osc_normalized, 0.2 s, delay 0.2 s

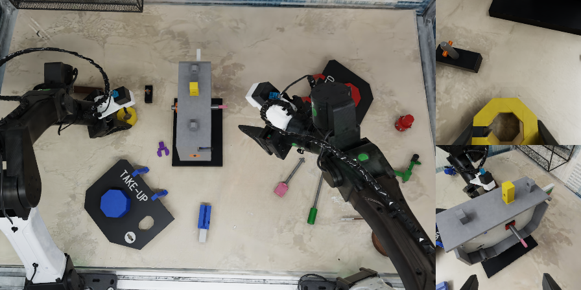R 329 -77 254, 44 73 -52, 86 -50 3, 57. L 411 229 17, 21 -66 -72, -96 -29 -1, 46. Camera 33 -11 1002, 30 0 -95, 3 -100 1

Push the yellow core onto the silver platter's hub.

[0.000, 0.000, 0.000, 0.000, 0.000, 0.000, -0.23, 0.008, 0.001, 0.084, -0.002, -0.007, 0.000, 1.00]
